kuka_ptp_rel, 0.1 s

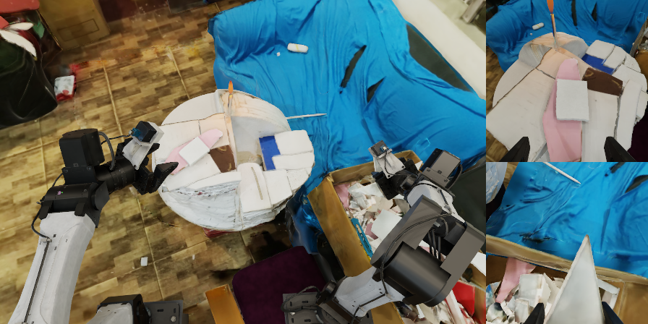R joints -43 99 53 -13 -29 -67, 342 -433 248, 66 5 -75, 42 -85 31, 46. L joints 2 69 56 -31 39 34, 329 136 421, 58 -61 -54, -74 -67 -5, 64. Camera -10 -32 1044, 45 -1 -89, -5 -100 -1

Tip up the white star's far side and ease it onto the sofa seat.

R: PTP_REL {A1 3.12, A2 2.16, A3 5.37, A4 -2.62, A5 3.57, A6 6.64}
R: GRIP(0.1)
L: PTP_REL {A1 -0.02, A2 0.22, A3 0.28, A4 -0.38, A5 -0.08, A6 0.20}
L: GRIP(63.8)
